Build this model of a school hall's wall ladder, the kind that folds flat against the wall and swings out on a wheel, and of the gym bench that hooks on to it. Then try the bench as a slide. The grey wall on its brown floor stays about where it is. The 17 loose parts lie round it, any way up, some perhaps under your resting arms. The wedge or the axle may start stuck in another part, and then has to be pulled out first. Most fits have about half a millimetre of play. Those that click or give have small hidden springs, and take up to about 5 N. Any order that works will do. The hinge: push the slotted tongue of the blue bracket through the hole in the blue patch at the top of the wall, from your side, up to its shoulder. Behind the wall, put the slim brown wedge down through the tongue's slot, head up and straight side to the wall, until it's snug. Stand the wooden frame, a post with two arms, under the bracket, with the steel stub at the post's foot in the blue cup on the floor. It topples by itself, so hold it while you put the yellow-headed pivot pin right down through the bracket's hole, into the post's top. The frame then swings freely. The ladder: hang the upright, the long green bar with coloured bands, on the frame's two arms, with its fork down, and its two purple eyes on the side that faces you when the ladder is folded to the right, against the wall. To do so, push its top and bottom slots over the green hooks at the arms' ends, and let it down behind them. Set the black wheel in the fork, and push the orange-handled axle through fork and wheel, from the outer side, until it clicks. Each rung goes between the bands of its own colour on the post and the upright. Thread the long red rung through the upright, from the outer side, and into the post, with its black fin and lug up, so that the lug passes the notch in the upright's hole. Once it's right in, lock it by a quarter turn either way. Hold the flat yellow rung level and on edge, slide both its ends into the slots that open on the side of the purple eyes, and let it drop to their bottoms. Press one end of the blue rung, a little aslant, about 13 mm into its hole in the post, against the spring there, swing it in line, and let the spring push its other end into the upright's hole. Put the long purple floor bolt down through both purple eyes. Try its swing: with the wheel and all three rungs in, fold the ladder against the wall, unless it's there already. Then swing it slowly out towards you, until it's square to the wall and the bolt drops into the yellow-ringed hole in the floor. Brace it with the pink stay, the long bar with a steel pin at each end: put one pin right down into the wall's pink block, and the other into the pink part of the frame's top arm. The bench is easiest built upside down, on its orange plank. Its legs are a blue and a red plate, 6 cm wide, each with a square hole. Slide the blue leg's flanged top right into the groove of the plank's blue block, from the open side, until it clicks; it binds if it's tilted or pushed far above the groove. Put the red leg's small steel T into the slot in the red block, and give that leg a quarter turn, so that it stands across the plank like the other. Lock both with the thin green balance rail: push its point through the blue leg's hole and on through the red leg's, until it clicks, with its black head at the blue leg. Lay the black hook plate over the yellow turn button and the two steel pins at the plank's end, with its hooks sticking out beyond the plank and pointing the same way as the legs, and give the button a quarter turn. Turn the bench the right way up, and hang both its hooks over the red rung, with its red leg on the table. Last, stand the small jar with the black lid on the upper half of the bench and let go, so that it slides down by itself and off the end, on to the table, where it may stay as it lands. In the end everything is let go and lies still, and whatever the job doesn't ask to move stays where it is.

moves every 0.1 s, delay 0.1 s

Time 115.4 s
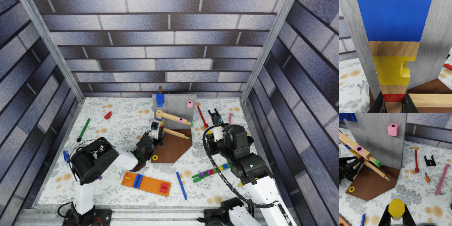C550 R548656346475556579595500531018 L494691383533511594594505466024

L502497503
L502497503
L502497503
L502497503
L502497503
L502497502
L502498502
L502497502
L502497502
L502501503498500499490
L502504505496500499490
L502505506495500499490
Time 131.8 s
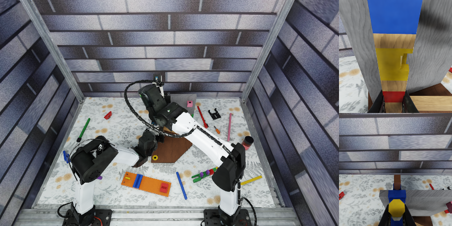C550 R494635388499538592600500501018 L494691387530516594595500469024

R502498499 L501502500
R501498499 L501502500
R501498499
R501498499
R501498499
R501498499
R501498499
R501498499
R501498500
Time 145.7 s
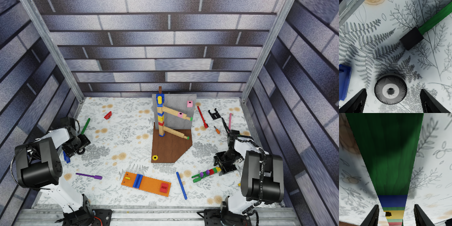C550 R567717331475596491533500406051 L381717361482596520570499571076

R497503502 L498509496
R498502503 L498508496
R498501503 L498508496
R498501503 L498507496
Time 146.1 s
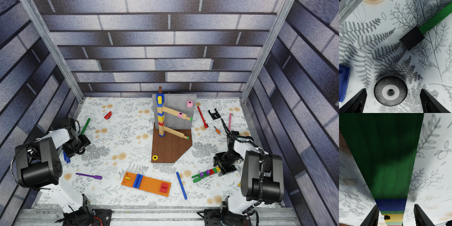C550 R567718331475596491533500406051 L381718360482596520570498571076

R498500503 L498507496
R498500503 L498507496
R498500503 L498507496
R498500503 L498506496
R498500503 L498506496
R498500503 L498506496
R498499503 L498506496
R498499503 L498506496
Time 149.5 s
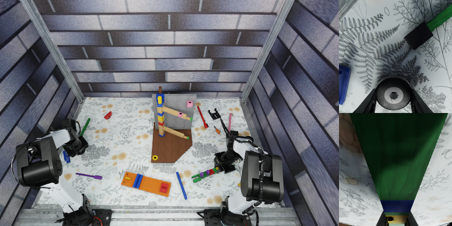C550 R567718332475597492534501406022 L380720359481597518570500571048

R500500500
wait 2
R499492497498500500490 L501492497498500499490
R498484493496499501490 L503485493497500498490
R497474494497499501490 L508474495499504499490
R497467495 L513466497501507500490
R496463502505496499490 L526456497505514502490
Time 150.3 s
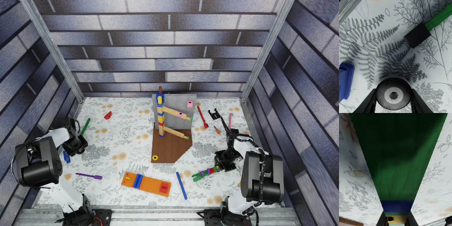C550 R566713333475597492534501406022 L381716358482597516571502570048

R494463508510493497490 L536450497507520503490
R492462515517488493490 L550447494510526504490
R491461520523485489490 L556449489511530504490
R490460526528482484490 L558453485513531504490
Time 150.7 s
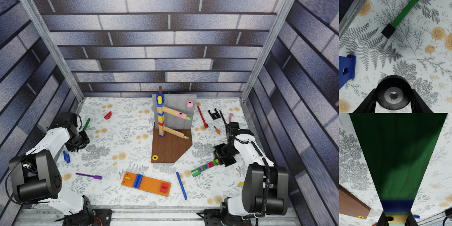C550 R562701338479598506544515411022 L393699359482593531585500552048

R491459530532480480490 L558454485514532504490
R491459536536480477490 L557454487516532504490
R493458541539481474490 L557454488518532504490
R493458545541484472490 L555455486519531503490
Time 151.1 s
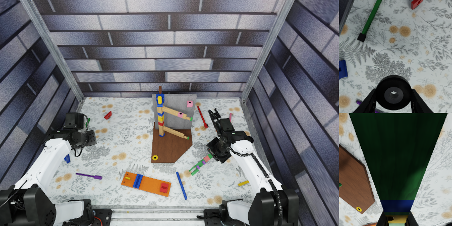C550 R555690344491594532567530432022 L410682356490585552598498522048

R494460547542487470490 L553456484520530502490
R494463546542492468490 L547459483519527501490
R494463546543496467490 L543462483518524500490
R494462544542501468490 L536468484516521499490
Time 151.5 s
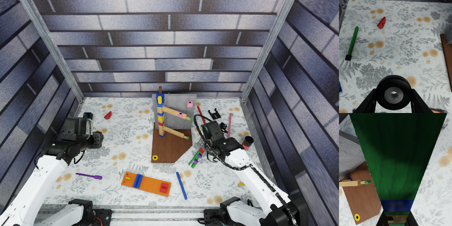C550 R548682353505578563586528458022 L425668352504572569600500494048

R495461541542506470490 L532471485515519498490
R496468535538510473490 L526476487514516498490
R496475528533512475490 L523478488513514497490
R498481521528514478490 L518484493510510497490
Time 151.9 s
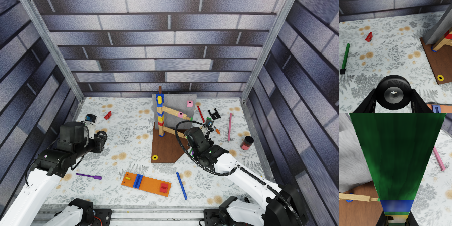C550 R543678361521552583594513468022 L432660347515564576598502479048

R498484516524515481490 L514487496508507497490
R498489512519513485490 L511491499506506498490
R497494509515512488490 L510492499506505498490
R499494506511510492490 L508491499506504497490
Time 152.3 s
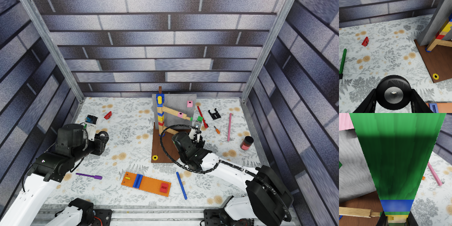C550 R538679365534535588593501464022 L434659346518562577597502475048

R500493505509508496490 L508491499506504497490
R502490504508506498490 L507492500505504497490
R502487504508505500490 L507493500505504497490
R502488504507505500490 L507493501505503497490
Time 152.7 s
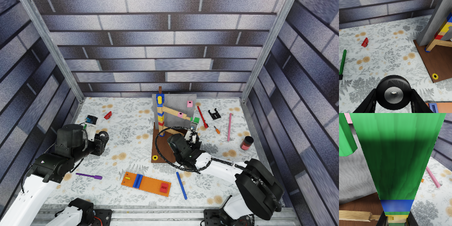C550 R537681366537531587592498461022 L434658345519561577597502474048

R502490504506505500490 L507493501505503497490
R502490503505504500490 L507493501505503497490
R502489503506504500490 L507493501505503497490
R502488503506504500490 L507493501505503497490
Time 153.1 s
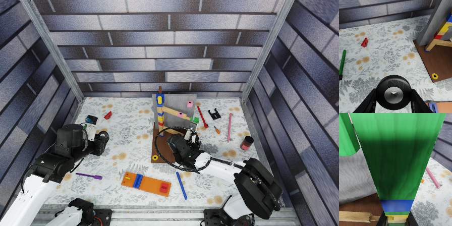C550 R537681366538531587592497461022 L434658345519561577597502474048

R502488503506504501490 L507493501505503497490
R503489503506504501490 L507493501505503497490
R503489503506504501490 L506494500504503498490
R502488503506504501490 L504495500503502498490
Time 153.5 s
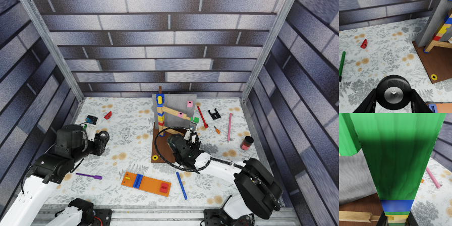C550 R537681366538531587592497461022 L435657345521559578596502473048

R503489503506504501490 L503497500
R503489503506504501490
R503489503506504501490
R503489503506504501490
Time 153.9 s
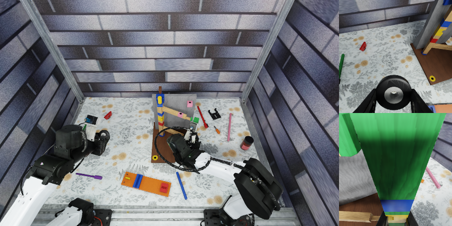C550 R537681366538531587592497461022 L436657346522558579596501472048

R503489503506504500490
R502490503505504500490
R502493502503503500490
R501495502
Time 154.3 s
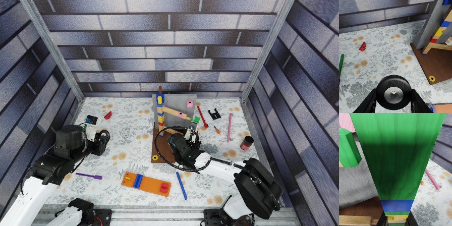C550 R537679366540528588591499459022 L436657345522557579596501472048

R501496501
R501497501
R501497501
R501497501
R501498501
R501498501
R501498501
R501498501
R501498501
R501498501
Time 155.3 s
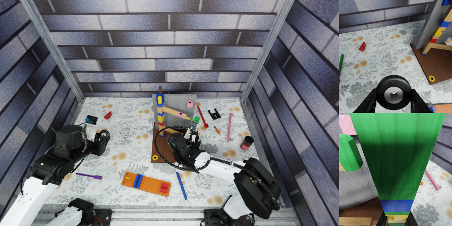C550 R537678367540527587591499458022 L436657345522557579596501472048

R501498500
hold
hold
hold
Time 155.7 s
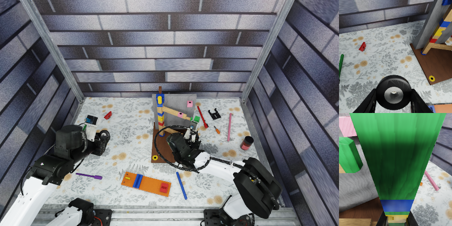C550 R537678367541526587591499458022 L436657345522557579596501472048

R498498502
R496498504501501501490
R495498504
R496500503
R497501501
R498501500
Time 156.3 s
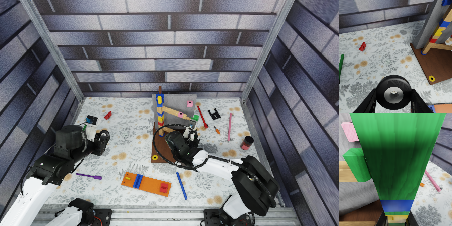C550 R536677368541526587590501457022 L436657345522557579596501472048

R498502500
R499502499
R499503499
R500502499
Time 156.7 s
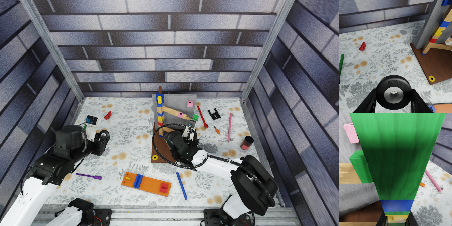C550 R535677369541526587590501457022 L436657345522557579596501472048

R500502499
R500502499
R500503499
R500503499
R500503499
R500503499
R500502499
R500502499
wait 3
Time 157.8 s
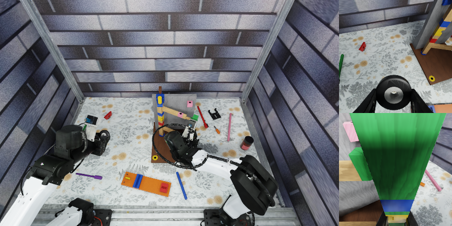C550 R536677368541526587590501457022 L436657345522557579596501472048

R500501499
R500502499
hold
R500502499
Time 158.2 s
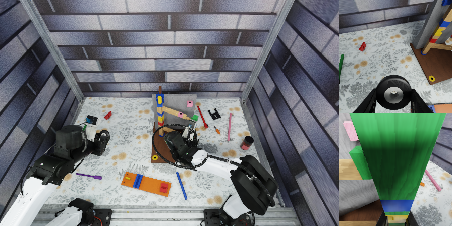C550 R535677368541526587590501457022 L436657345522557579596501472048

R500502499
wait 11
R499501501
R497502501
R495501503
R492499504
R490498505
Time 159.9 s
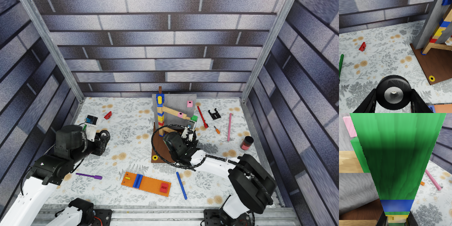C550 R535678368543526587590500456022 L436657345522557579596501472048

R489498505
R487499505
R485500505499497502490
R500500500500500500490
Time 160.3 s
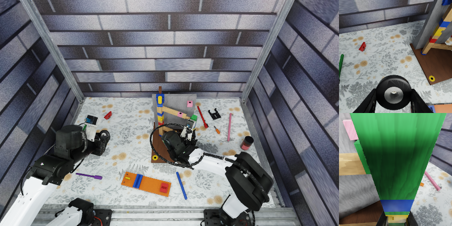C550 R535678369546524586588500453022 L436657345522557579596501472048

R500500500500500500490
hold
hold
R499499500499495501490
R500497500498491501490
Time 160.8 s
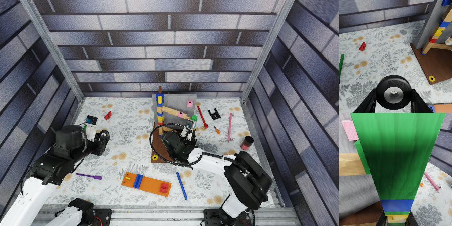C550 R535678369546524585588500452022 L436657345522557579596501472048

R499497500498491502490
R497497502498492502490
R493496504499494503490
R493497504500495503490
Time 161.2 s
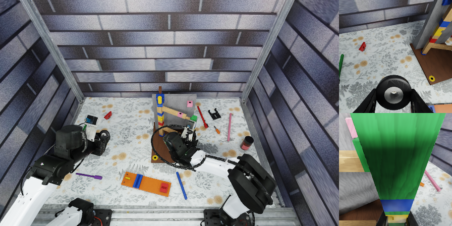C550 R535678368542525587590498457022 L436657345522557579596501472048

R493497504499495503490
R492497504499495504490
R492497504499495504490
R491497505499495504490
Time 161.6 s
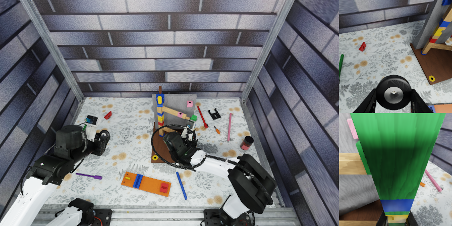C550 R534678369541525588591499458022 L436657345522557579596501472048

R491497505499495504490
R491497505499495504490
R492497505499496503490
R492497505499496503490
R494497505499497502490
R496498504499498502490
R496498504499498502490
R496498504499498502490
R496498504
R496498504499498502490
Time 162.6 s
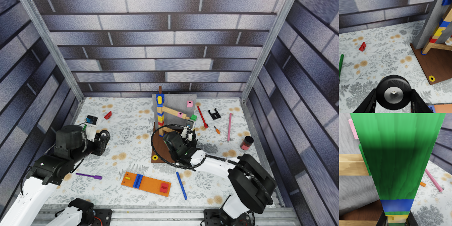C550 R534678369541525588591499458022 L436657345522557579596501472048

R496498503
R497499502
R499499502
R499499502
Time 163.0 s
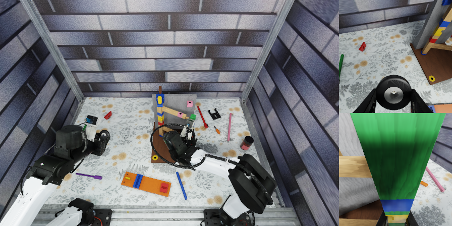C550 R533678369539527588591499460022 L436657345522557579596501472048

R499499501
R498499501
R499499501
R499499501
R499499501
R499499501
R499499501
R499499501
R499499501
R499499501
R499499501
R499499501
R499499501
R499499501
R499499501
R499499501
R499499501
R497499501501501500490
R495500501501502501490
R493500502
R494500502
R495500500
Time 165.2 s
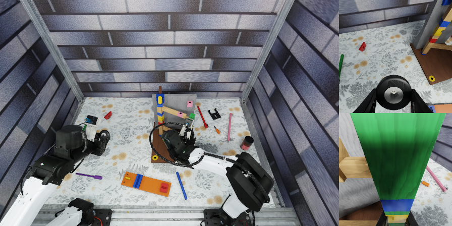C550 R532678371540527588591501458022 L436657345522557579596501472048

R494500500
R492500500
R490500500
R490500500
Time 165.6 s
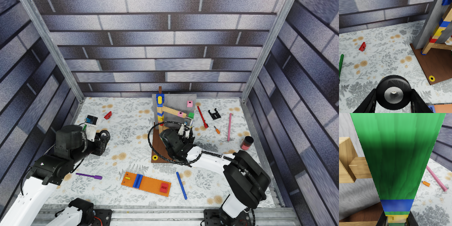C550 R530678372541527587591501458022 L436657345522557579596501472048

R492500500
R494500500
R494500500500499500490
R493500500
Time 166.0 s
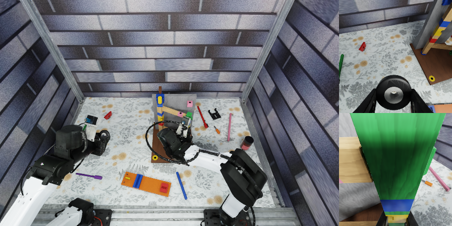C550 R528678372541527587590501457022 L436657345522557579596501472048

R493500499
R493501499
R495502498
R496502498500499500490
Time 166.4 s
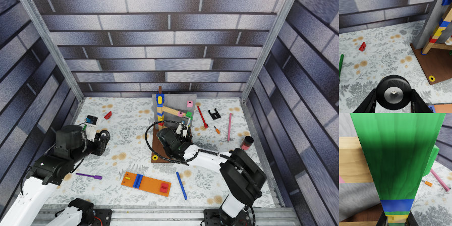C550 R528678373541527587590500457022 L436657345522557579596501472048

R497505498
R498507497500500499490
R498509497
R499511497
R499509497
R500508496
R500508496
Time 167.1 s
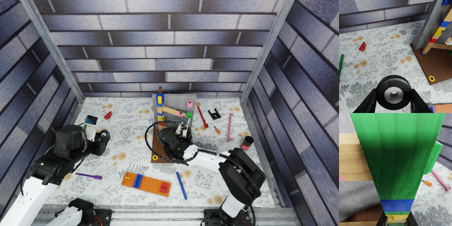C550 R528678373542526587590500457022 L436657345522557579596501472048

R500508496
R500508496
R500508496
R500508497
R500500500500500500490
hold
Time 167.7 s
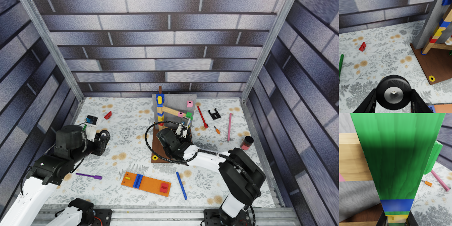C550 R528678373542526587590500457022 L436657345522557579596501472048

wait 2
R502499500501501500526
R503497499501502499526
R503498499501502499522
R504498499
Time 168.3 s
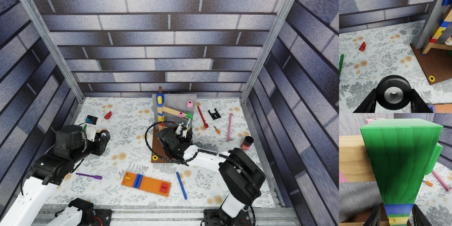C550 R528678373542526587590501457046 L436657345522557579596501472048

R503499499
R502500499500501499500
R501500499
R500501499499500499500
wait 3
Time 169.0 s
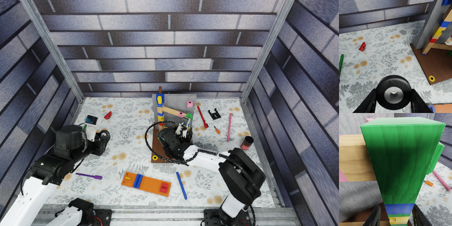C550 R528678373541526587590501457046 L436657345522557579596501472048

hold
hold
hold
hold
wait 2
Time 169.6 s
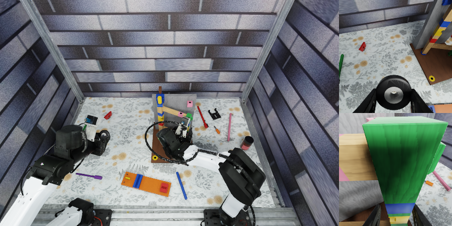C550 R528678373541527587590501457046 L436657345522557579596501472048

hold
hold
R501499494 L503501500501505504490
R501499489500502499500 L507502500502510509490
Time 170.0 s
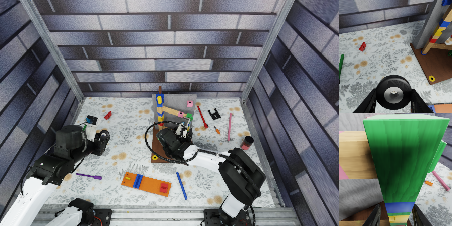C550 R528678372541527587590500457046 L436657345522557579596502472048

R498498484 L514504499504517515490
R498495481 L520506499506523519490
R486492482501496507500 L525507498509530524490
R476490484502491515500 L529508498512535528490
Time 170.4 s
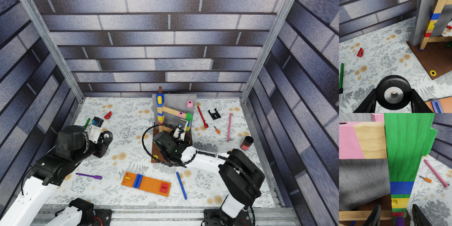C550 R524679367540528587591500459046 L441657344529557577587518454048

R465488485502482524500 L533509498515539531490
R456488487502476531500 L535509498518542533490
R450489485503469534500 L534509498519542532490
R443490485503464534500 L533508498520541530490
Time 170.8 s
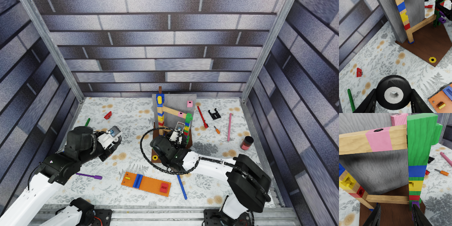C550 R514676363516532593594523476046 L451661343540559570554547430048

R440487480505460533500 L531508498519538527490
R438480477508458532500 L529507498519535524490
R440474470510456530500 L525508499517531520490
R442469464513455529500 L522509499515527518490
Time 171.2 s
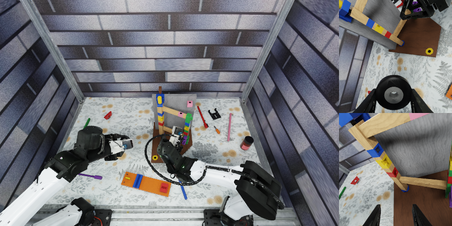C550 R499677357474530592587548509046 L459664343549559564513567427048

R450467459514456527500 L518509499512522514490
R457466455515458525500 L516507498510519511490
R466466454515462522500 L511506499507513507490
R472466454516465520500 L509505499504509505490
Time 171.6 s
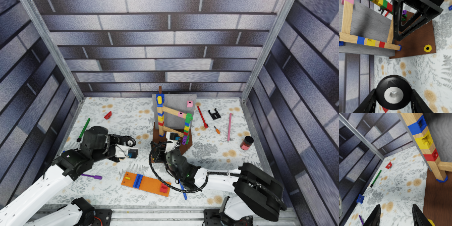C550 R487676346438516577567562541046 L463666343553560560491575434048

R478470457515469518500 L507504499502506503490
R483476461513472515500 L505504499501505501490
R486483469511477512500 L503503499501503501490
R488486475509481509500 L503503499
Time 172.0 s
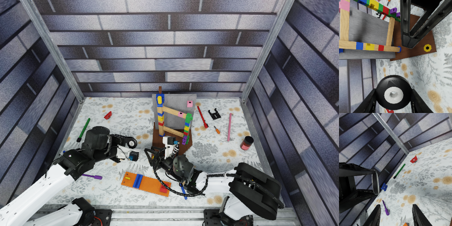C550 R481672337420501560546566560046 L465667342554560559486576436048

R491488483508487507500 L502503499
R494489488506491505500 L502502499
R497490492506494504500 L502503500
R498490495505495503500 L502502500
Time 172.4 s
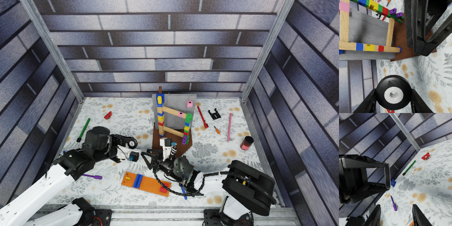C550 R478672334415498553539566565046 L465667342554560559486576437048

R499490496505496503500 L502503500
R499489496505496503500 L502503499
R499489496505497503500 L502503499
R499489496505497504500 L501503499
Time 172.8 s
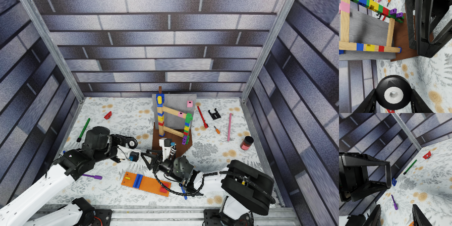C550 R478672334415498552538566565046 L465667342554559559486576437048

R499489496505497504500 L501503500
R500488497505497504500 L501503500
R500487497505497504500 L501503500
R500486497505497504500 L501503500
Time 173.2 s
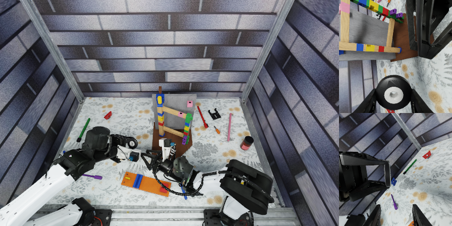C550 R477673334415498552538566565046 L465667342554559559486576437048

R500486496505497504500 L501503500
R500486496505497504500 L501503500
R500487496505497504500 L501502500
R500487497505497504500
R501487497505498504500
R500487497505497504500
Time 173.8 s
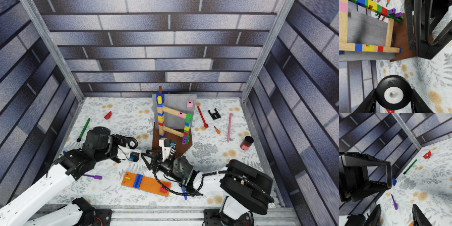C550 R477672334414498552538566565046 L465667342554560559485576437048

R500487497505497504500
R501487497505498503500
R500487496505497503500
R500487496505497503500
R501487497505498503500
R500487497505498503500
R501487497505498503500
R501487497505498503500
R501487497505498503500
R501487497505498503500
R501487497505498503500
R501487497505498504500
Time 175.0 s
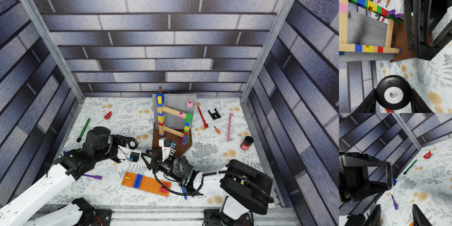C550 R477672334414497552538565566046 L465667342555560559485576437048

R501488497504498504500
R501491498503498503500
R501494498
R501496498
